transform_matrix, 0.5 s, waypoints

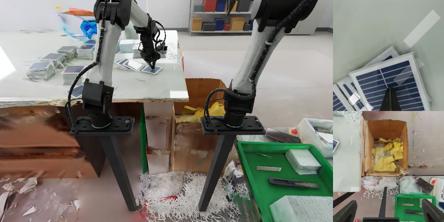R 272 -272 1104, 47 -1 -88, 1 -100 1, 92. L 469 80 802, 23 -11 -97, -74 -67 -10, 0. Camera -413 4 1205, 77 0 -64, 0 -100 0
right matrix: 0.881 0.013 0.474 0.272 0.018 -1.000 -0.006 -0.272 0.473 0.014 -0.881 1.104; gripper: 0.092
left matrix: 0.634 -0.737 0.233 0.469 -0.737 -0.668 -0.108 0.080 0.236 -0.103 -0.966 0.802; gripper: 0.000

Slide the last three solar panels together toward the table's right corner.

right matrix: 0.881 0.014 0.474 0.272 0.018 -1.000 -0.004 -0.272 0.474 0.013 -0.881 1.104; gripper: 0.093
left matrix: 0.672 -0.732 0.112 0.397 -0.736 -0.677 -0.006 0.100 0.080 -0.078 -0.994 0.801
